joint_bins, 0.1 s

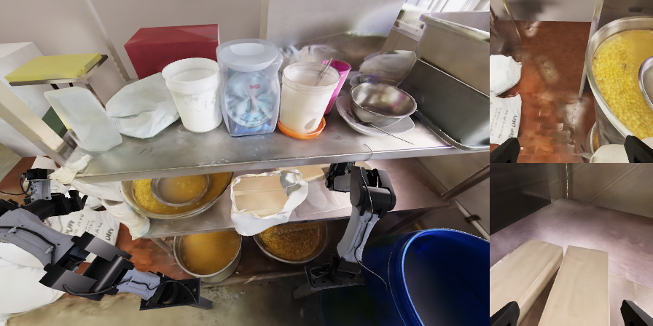R joints -15 115 54 41 41 13, 444 -545 95, 50 -82 -28, -85 -52 0, 91. L joints 64 90 96 -61 50 47, 274 583 307, 84 -1 -54, 0 -100 2, 92. Camera -101 26 827, 65 -4 -76, -9 -100 -2

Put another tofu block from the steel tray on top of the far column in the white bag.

128 129 132 120 131 133 255 128 128 128 128 128 128 255
